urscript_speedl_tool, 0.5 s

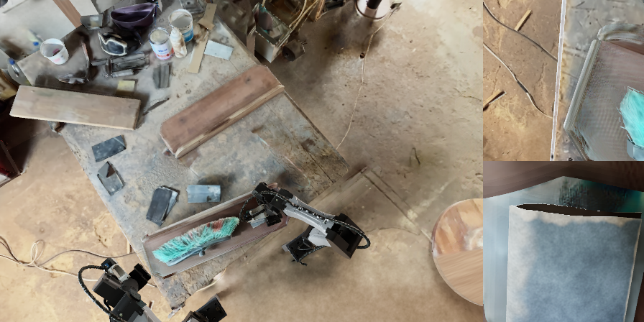R 97 1355 187, -21 97 -9, -37 0 93, 79. L -381 1184 -52, -25 90 35, 74 -5 67, 82. Camera 1415, 0 96 29, 100 0 0

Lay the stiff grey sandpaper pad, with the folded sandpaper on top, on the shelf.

speedl(in_tool([0.007, -0.003, -0.073, 0.00, -0.01, 0.01]), a=5) # right
rq_move(35) # right
speedl(in_tool([0.000, 0.000, 0.000, 0.00, 0.00, 0.00]), a=5) # left
rq_move(30) # left
